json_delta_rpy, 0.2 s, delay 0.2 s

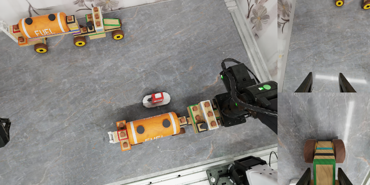R 211 -293 77, 0 0 -100, -100 -1 0, 46. L 297 359 235, 50 5 -87, 10 -100 0, 46. Camera 162 7 759, 26 -6 -96, -22 -98 0

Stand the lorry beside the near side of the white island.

{"right": {"grip": 0.00}}
